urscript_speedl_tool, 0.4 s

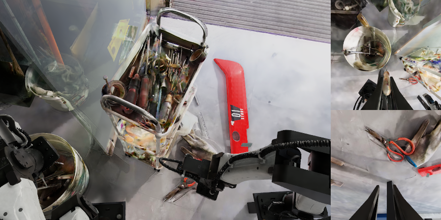R 175 839 91, 5 100 -5, 39 3 92, 28. L -291 601 134, -17 93 33, 76 -9 64, 14. Camera 1044, 3 91 41, 100 -4 0

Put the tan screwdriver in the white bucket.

speedl(in_tool([0.018, 0.023, 0.139, -0.32, 0.03, -0.97]), a=5) # right
rq_move(179) # right
speedl(in_tool([0.104, -0.151, 0.140, 0.10, -0.12, -0.36]), a=5) # left
rq_move(255) # left
